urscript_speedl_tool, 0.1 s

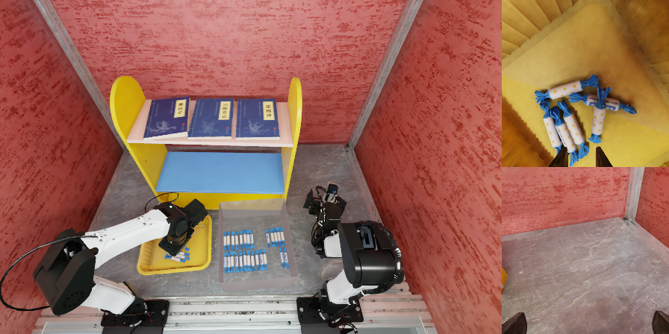R 275 772 494, 20 23 95, 98 5 -22, 93. L -267 813 317, -27 95 13, 49 2 87, 21. Camera 887, -1 77 63, 100 1 0

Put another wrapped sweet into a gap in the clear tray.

speedl(in_tool([0.000, 0.000, 0.000, 0.00, 0.00, 0.00]), a=5) # right
rq_move(0) # right
speedl(in_tool([-0.034, -0.003, 0.073, 0.02, -0.01, 0.03]), a=5) # left
rq_move(197) # left
